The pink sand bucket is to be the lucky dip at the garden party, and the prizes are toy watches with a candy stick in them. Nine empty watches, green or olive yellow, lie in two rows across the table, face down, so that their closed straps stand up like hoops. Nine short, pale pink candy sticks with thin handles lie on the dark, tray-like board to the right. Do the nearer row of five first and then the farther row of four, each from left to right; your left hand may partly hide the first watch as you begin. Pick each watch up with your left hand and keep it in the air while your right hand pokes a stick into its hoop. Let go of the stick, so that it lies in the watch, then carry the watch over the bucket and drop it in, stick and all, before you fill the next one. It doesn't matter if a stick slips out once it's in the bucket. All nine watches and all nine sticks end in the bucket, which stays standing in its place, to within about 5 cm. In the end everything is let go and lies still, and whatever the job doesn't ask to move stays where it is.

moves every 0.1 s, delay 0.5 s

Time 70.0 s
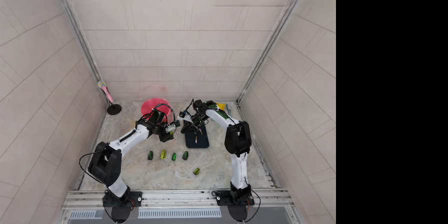C550 R520686365426560469508462408005 L506686363558577527473487595060

R490500490500496500496 L511501490500504501490
R489500489500496500496 L513501488500505501490
R488500489500496500496 L513502487499505501490
R490500490500496500496 L512502488499505501490
R490500490500496500496 L511502489499504501490
R493500493 L509502491499504501490
R495500495 L507502492499503501490
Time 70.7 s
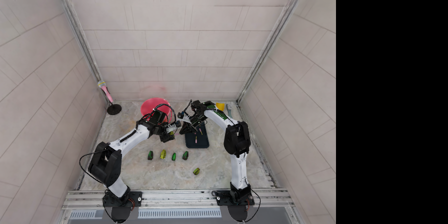C550 R516686362428560465512462408005 L509686361559576526476487596060

R498500498 L504502494
L503502495
L503502496
L503502496
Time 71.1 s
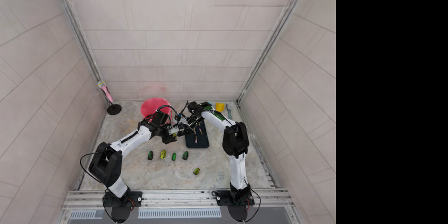C550 R513686358429560462516462409005 L512686359560576524479487597060

L503502496
L502503496
L500504497
L499504498
L500503499
L500503500
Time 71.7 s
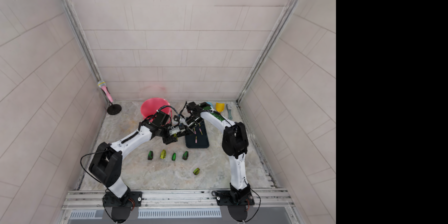C550 R513686358429560462517462409005 L512686358560576523480486597060

L500502500
L500502500
L500502500
L500502501
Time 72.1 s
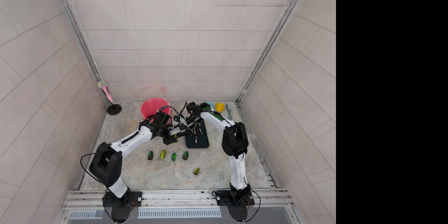C550 R513686358429560462516462409005 L512686357560577522480487597060

L500502501
hold
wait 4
R500499500500500500518
R500499500500500500518
